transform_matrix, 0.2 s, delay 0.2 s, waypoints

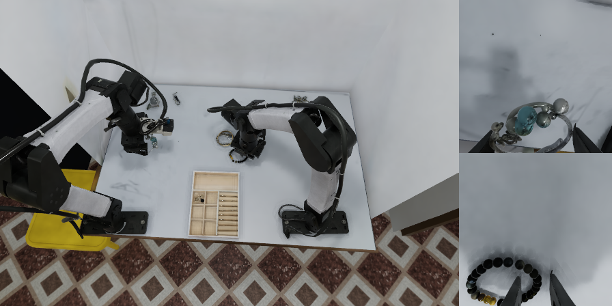R 234 -106 16, 0 -1 -100, -44 -90 1, 24. L 221 218 133, 0 -10 -99, -99 -12 1, 68. Camera -196 -45 872, 46 0 -89, 0 -100 0
right matrix: 0.898 -0.440 -0.003 0.234 -0.440 -0.898 -0.012 -0.106 0.002 0.012 -1.000 0.016; gripper: 0.024
left matrix: 0.121 -0.993 0.003 0.221 -0.988 -0.121 -0.101 0.218 0.101 0.009 -0.995 0.133; gripper: 0.068

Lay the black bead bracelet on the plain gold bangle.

right matrix: 0.902 -0.431 -0.008 0.234 -0.431 -0.902 -0.015 -0.107 -0.001 0.017 -1.000 0.015; gripper: 0.003
left matrix: 0.120 -0.993 -0.003 0.221 -0.988 -0.119 -0.097 0.218 0.096 0.014 -0.995 0.133; gripper: 0.063
